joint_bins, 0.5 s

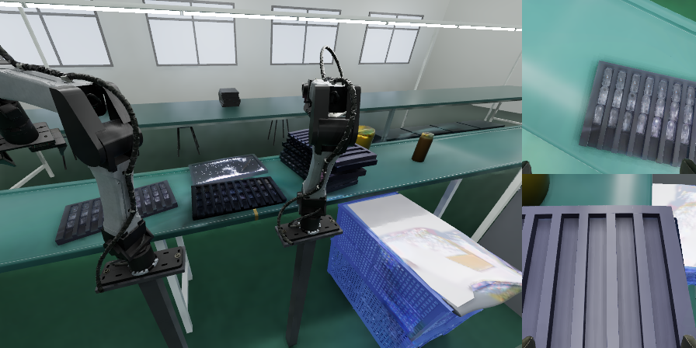R joints -22 69 67 -62 38 53, 207 -444 234, 10 -70 -71, -99 -11 -3, 92. L joints 56 76 85 -68 16 23, 211 481 272, 50 26 -82, 48 -88 1, 93. Camera -446 49 509, 83 -25 -50, -28 -96 0

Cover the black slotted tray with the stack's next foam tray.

129 126 108 146 128 129 255 128 128 128 127 128 128 255
